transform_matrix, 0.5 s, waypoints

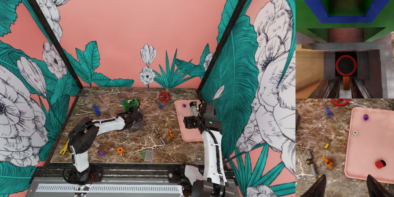R 267 -326 222, 57 10 -82, 17 -99 -1, 64. L 340 50 35, 50 3 -86, 6 -100 0, 20. Camera -122 -60 910, 63 -1 -78, 1 -100 2
right matrix: 0.805 0.167 0.570 0.267 0.132 -0.986 0.103 -0.326 0.579 -0.008 -0.815 0.222; gripper: 0.064
left matrix: 0.862 0.056 0.504 0.340 0.049 -0.998 0.027 0.050 0.504 0.001 -0.863 0.035; gripper: 0.020

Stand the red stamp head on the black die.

right matrix: 0.805 0.168 0.569 0.267 0.132 -0.986 0.104 -0.326 0.579 -0.008 -0.816 0.221; gripper: 0.063
left matrix: 0.861 0.055 0.506 0.338 0.047 -0.998 0.029 0.050 0.507 -0.001 -0.862 0.034; gripper: 0.018
